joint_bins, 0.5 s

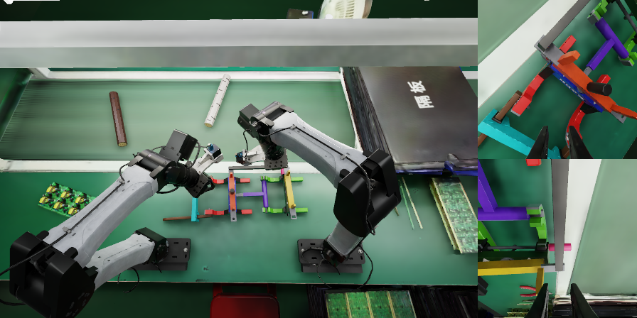R joints 38 107 86 -78 13 -53, 264 -109 119, 1 -27 -96, 100 3 0, 24. L joints -25 72 46 -50 23 15, 191 109 108, 4 -45 -89, -69 -66 30, 22. Camera 3 5 773, 38 2 -92, 1 -100 -2

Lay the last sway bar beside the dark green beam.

126 137 145 120 116 154 65 145 100 141 77 124 142 114
